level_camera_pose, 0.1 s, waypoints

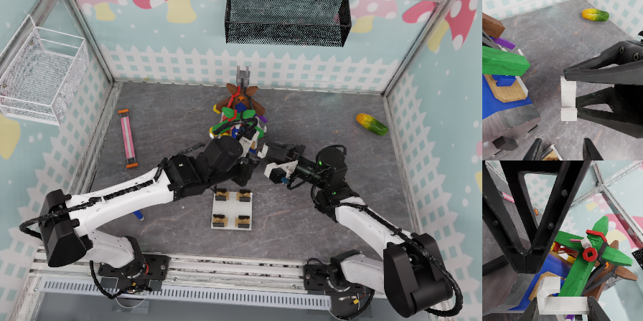R 85 711 432, -84 9 54, 23 -84 50, 37. L 36 702 400, 58 59 56, 75 -12 -65, 32. Camera 944, 1 87 49, 100 -1 0
R521678358416509554523416550037 L509675350558559556575488435032

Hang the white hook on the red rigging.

R521677359417507555525416548000 L511670351562552559574484435032
